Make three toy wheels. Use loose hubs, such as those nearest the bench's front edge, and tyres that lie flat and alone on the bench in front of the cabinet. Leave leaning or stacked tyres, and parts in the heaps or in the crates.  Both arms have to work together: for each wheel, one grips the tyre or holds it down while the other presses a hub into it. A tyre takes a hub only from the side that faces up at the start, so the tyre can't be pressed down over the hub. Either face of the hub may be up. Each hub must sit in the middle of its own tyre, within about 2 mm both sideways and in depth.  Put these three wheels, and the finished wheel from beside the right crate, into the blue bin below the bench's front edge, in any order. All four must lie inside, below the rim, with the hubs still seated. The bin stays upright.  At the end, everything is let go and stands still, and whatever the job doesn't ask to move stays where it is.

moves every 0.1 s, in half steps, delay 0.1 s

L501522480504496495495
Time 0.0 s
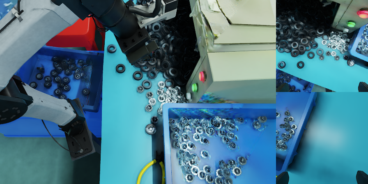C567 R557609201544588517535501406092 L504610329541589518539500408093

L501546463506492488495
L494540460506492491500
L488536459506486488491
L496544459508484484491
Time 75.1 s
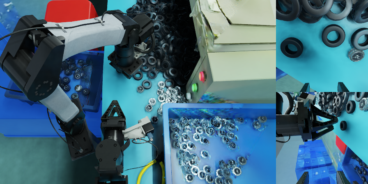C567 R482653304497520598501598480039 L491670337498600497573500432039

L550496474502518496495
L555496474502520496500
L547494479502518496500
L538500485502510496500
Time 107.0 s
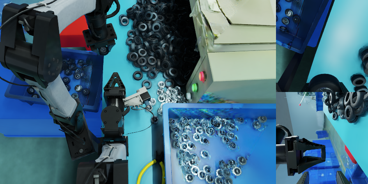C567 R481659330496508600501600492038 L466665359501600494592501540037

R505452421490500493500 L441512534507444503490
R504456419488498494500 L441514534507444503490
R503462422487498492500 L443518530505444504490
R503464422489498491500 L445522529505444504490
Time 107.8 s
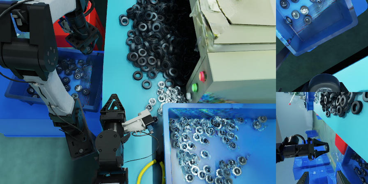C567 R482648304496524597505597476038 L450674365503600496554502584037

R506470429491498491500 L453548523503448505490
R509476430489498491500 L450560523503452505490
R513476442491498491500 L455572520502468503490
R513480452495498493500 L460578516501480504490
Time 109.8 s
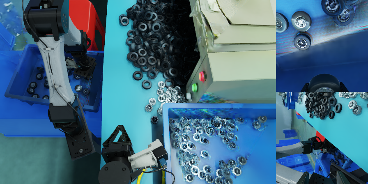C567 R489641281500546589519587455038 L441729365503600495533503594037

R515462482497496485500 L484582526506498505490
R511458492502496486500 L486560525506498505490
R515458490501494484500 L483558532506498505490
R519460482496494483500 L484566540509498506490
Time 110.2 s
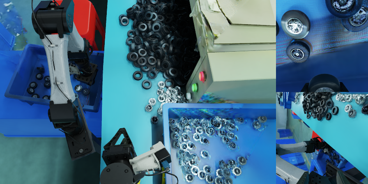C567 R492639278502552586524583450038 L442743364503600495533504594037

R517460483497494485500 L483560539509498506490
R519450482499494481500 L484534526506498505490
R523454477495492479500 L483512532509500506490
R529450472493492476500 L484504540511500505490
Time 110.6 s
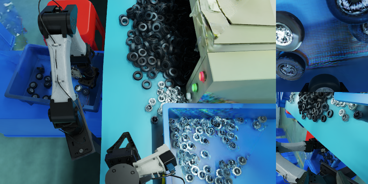C567 R495637274504557582529578445038 L442748364503600494533505594037

R529446472492492474500 L485504538509498506490
R530444469490490473500 L484504536509498506490
R533444467490490473500 L484504533509498506490
R536444465489490471500 L486502525506498505490
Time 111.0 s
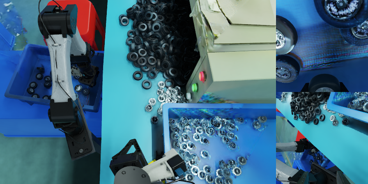C567 R501632268509565575539567437038 L441748367503600497533502594037

R535444463488490469500 L486502512
R523454477495490476500 L492502506
R521458478495490476500 L494502502
R523464474492492479500
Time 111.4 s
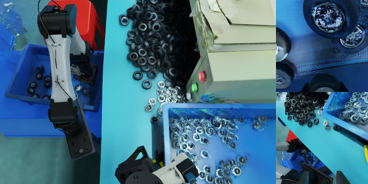C567 R505627263513569571548558434038 L440749368501600498532502595037

R525462473492494479500
R522464479495494479500
R519470482495496482500
R519474482496498483500
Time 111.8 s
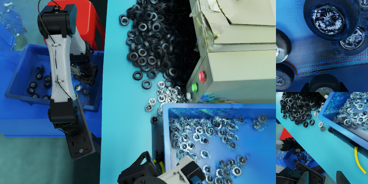C567 R507624261515571569553553434038 L440749368501600498532502595037

R520476483494498485500
R520478483494498485500
R518478485494498485500
R518480485492498486500
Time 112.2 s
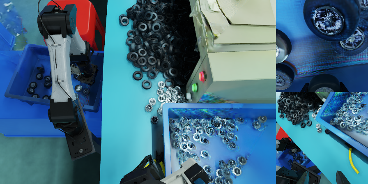C567 R509622258518572567556548433038 L440749368501600498532502595037

R516484488495500489500
R513488494499500491500
R508492494498500494500
R507492493498502494500
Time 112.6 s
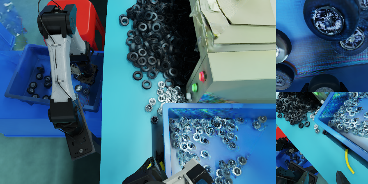C567 R510621258519573566558546433038 L440749368501600498532502595037

R507492493
R508492494
R505490497
R503492498
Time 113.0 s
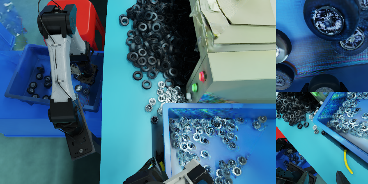C567 R510620258521573565558545432038 L439749368501600498532502595037

R502496499
hold
hold
hold
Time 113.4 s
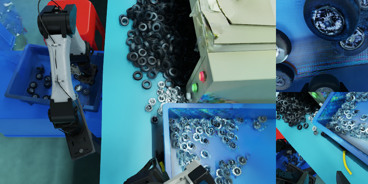C567 R511620257522573565558544432038 L439749368501600498532502595037

L502500499500500500514
L501500502500500500514
L502500499500500500509
hold
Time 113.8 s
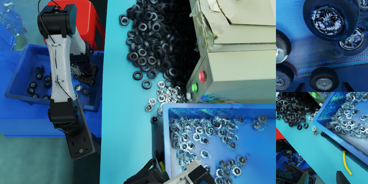C567 R511620257522573565558544432038 L439749369501600498532502595050

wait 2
L502466499
L502432499
L500388503
L499358520507502500500
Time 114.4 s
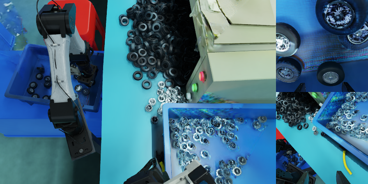C567 R511620257522573565558544432039 L440739366501600494532505595050

L500346527510502500500
L499350520510500500500
L500354510507500500500
L502356506507500500500
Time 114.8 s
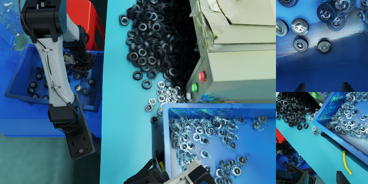C567 R511620257522573565558544432039 L439715368501600496532504595050

L502356506507500500500
L500354510507500500500
L507352517510502500500
L513350525514502500500
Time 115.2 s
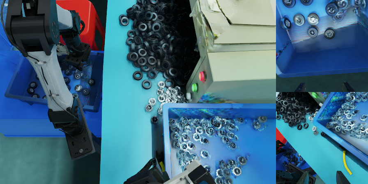C567 R511620257522573565558544432039 L440696366501600492532507594050

L530356515516504501500
L545366505516504501500
L553396499520518501500
L550420499523530501500
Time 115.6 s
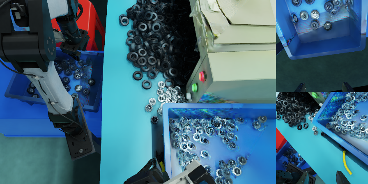C567 R511620257522573565558544432039 L445676365501600497536503593050

L550438491523540501500
L553450477520546503500
L557462467518550505500
L558470461516550506500
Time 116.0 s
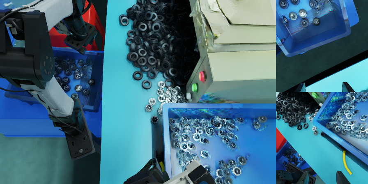C567 R511620257522573565558544432039 L454668363501600509557492582050

L561476462516550506500
L564480462519550506500
L564484459519550506500
L563486458519550506500
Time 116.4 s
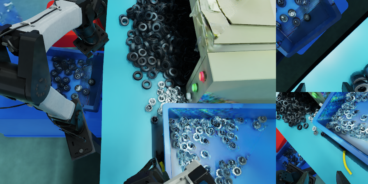C567 R511620257522573565558544432039 L464665359503599516575487565050

L559488456519548506500
L557490455519548506500
L553490453519548506500
L551490451519548506500
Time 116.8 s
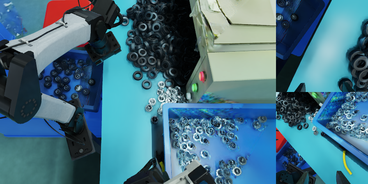C567 R511620257522573565558544432039 L475664352507597524589483542050

L549492451519546506500
L546492450520546508500
L542494448520546508500
L539494448522546507500
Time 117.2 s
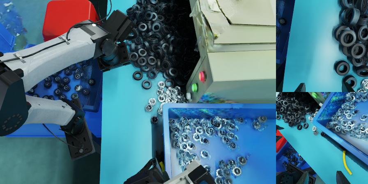C567 R511620257522573565558544432039 L486663343513594531597482513050

L535494446521546505495
L532494445521546505495
L528496443522548507495
L527496442522548507500
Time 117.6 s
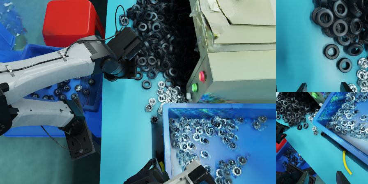C567 R511620257522573565558544432039 L493662334521591536597483485044

L524498441522546507500
L523498442522546504500
L520498442522546504495
L520498442522544504495
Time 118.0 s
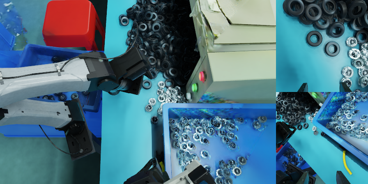C567 R511620257522573565558544432039 L497662324529588537591486462041

L520500445522544504500
L519502447523544505500
L517506454523544505495
L516508460522546504495
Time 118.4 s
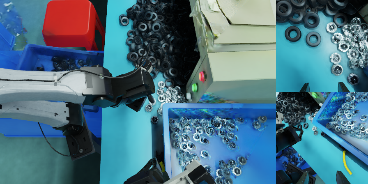C567 R511620257522573565558544432039 L503663315537585537579492439037

L512520465520538503500
L511526468517532503500
L505524477513522505500
L499528488509512506500
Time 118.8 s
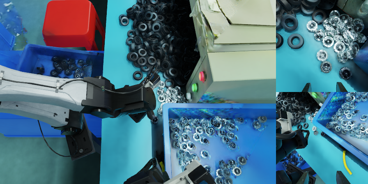C567 R511620257522573565558544432039 L506666309544583536567497426035

L498528494508506504500
L495530496505504504500
L495528496505504504500
L495524496504504502500
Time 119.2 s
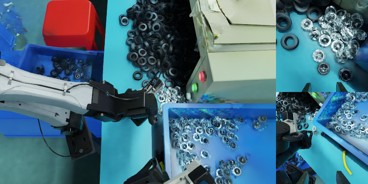C567 R511620257522573565558544432039 L507669309544582537566498425035

L495524496504504502500
L495524496503504505500
L493522497503504505500
L492514496
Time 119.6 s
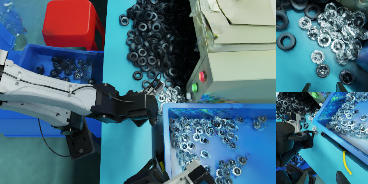C567 R511620257522573565558544432039 L508672309543582537566499425035

L492510496
L492506496
L492508496
L492506496
L492506496
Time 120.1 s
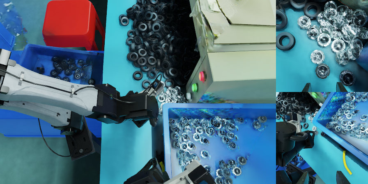C567 R511620257522573565558544432039 L508673308543582536565499424035

L494504499
L496502501
hold
hold
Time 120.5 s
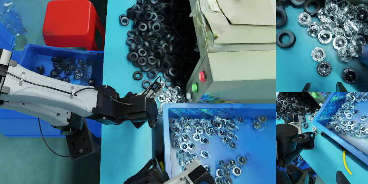C567 R511620257522573565558544432039 L507674308542583537565501424035

L502496499
L502496499
hold
hold
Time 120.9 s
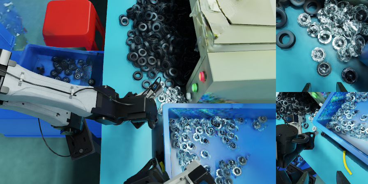C567 R511620257522573565558544432039 L507673308543582537564501423035

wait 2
L505514504
L510528507
L505538511
L497538510499500508500
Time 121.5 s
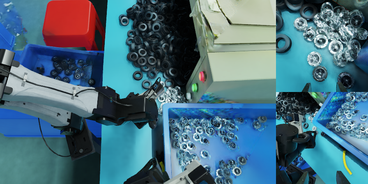C567 R511620257522573565558544432039 L510675308546580537564499423035

L497532510499498508495
L499528508497498507495
L499528508497498507500
L497524510
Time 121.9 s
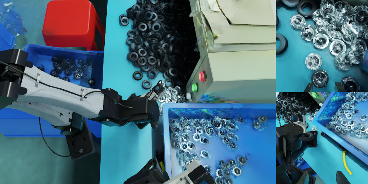C567 R511620257522573565558544432039 L510679309545581538564500423030

L499524508
L499526508
L497526507496500505500
L495522506496500505500
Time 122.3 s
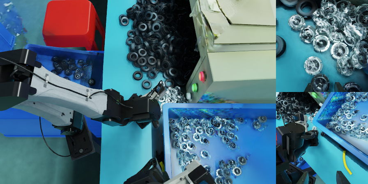C567 R511620257522573565558544432039 L511681310545581538564500423030

L493516505496500505500
L494514502496500505500
L494512502496498505500
L494512502496498505500
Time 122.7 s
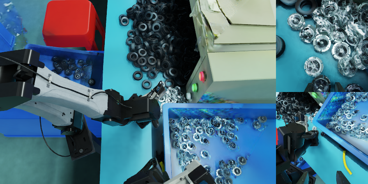C567 R511620257522573565558544432039 L511681310545581538564500423030

L495512503496498505500
L497508502
L498504501
hold
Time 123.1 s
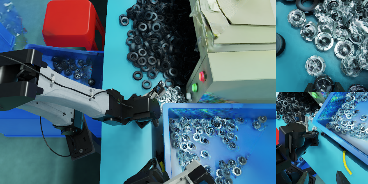C567 R511620257522573565558544432039 L510683311544582537564501423030

hold
hold
hold
hold
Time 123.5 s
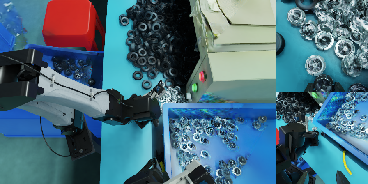C567 R511620257522573565558544432039 L510683311543582537564501423030

hold
L503498500499500498483
L503498500499500498483
L503498500500500500491
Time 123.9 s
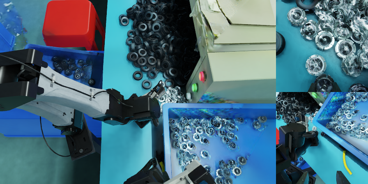C567 R511620257522573565558544432039 L510683311543582537565501424022

L502498499500500500492
L503498500500500497492
R488510511507500507500 L503468505
R477518523512500514500 L503438510
R480522517509502513500 L509438509
R467538519509502520500 L522440517502490489490
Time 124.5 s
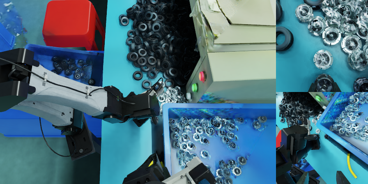C567 R510620260520570569556549433039 L509678312541583537565502424022

R462540529515502524500 L513456525501478494490
R454548532518502529505 L509464533503464493490
R453550531516504530505 L509468537503452490490
R454548528516504530500 L504478544504446492490
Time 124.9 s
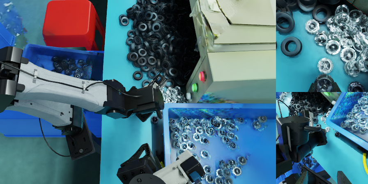C567 R505624267514563576550562440043 L509674315535584541574502432022

R455544527516504530500 L503480549504442492490
R457546523514504530500 L503482552506440491490
R459548522512504528500 L501484553506440491490
R462548522511504526500 L500486552507442490490
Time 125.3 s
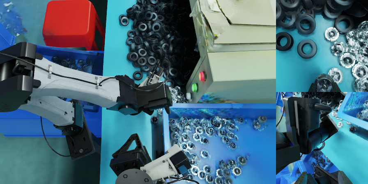C567 R498628274507552585538577449043 L509673322520585550591503458022

R463552521508504526500 L500486549509442491490
R466554521506504525500 L501488543509442491490
R468556520505504524500 L503490542509442491490
R468554517506504523505 L503498542510454490490
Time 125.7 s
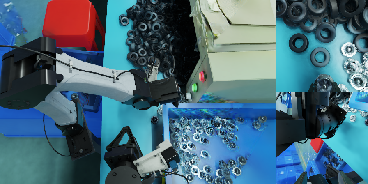C567 R492631280501544590529586457044 L508673328505584554599504484022

R470554516505504521505 L502506545510464490490
R473554514504504519500 L499504533508478494490
R478552513503506518500 L503496522508488494490
R486546505499506513500 L509490513507494493490
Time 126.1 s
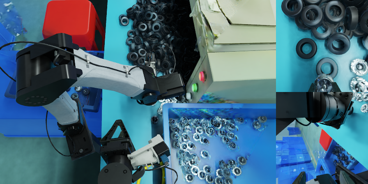C567 R488634284497538592521591463047 L507676331500584555600504494022

R490544503498506511500 L508490511508496494490
R492540503500506510500 L507490510507496495490
R490540503499506508500 L505490511507496495490
R492542499497506507500 L506490508505496497490
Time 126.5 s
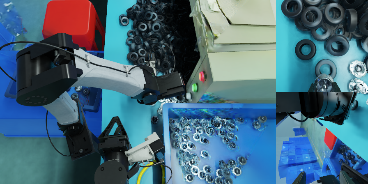C567 R486636286496535594515593466047 L508675332501583556600503495022

R493538500499506506500 L505492507
R493538500499504506500 L502496503
R493540500497504507500
R495538496496504505500
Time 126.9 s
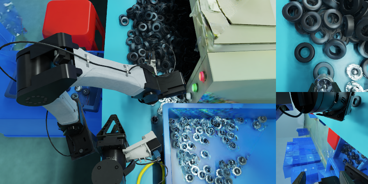C567 R484638288495531595511595469047 L508674333501582557600501497022

R499534491494504502500
R500530490494504499500
R502526489494504499500
R502528489494504499500
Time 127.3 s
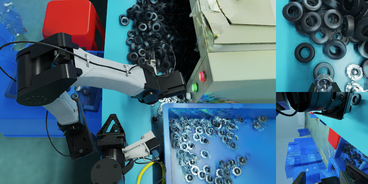C567 R484639288496532595509595469047 L508674333501582557600501497022

R502528489
R501520492
R502510496
R502504499
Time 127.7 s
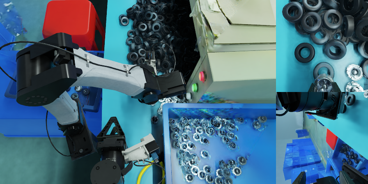C567 R484642287497534594509594467047 L508674333501582557600501497022

hold
hold
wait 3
L500504507502500499490
L502506513
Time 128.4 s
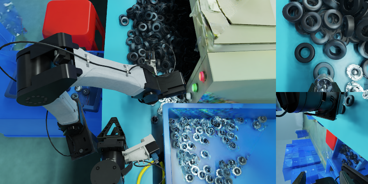C567 R484642287498534594509594467047 L508674333501582557600501497022

L502508516502502496490
L498514511
L492522503
L486528498499504508490
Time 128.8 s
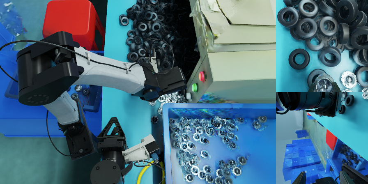C567 R484642287498534594509594467047 L511674336504581559600496498022

L485528496499504508490
L487522495497504507490
L487514495499502506490
L488512496
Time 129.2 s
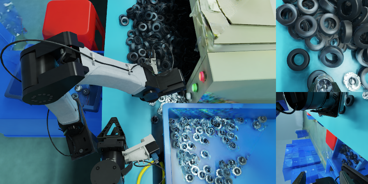C567 R484642287498534594509594467047 L510676336504581558600497498022

L488512496
L488512496
L490510497
L496506498
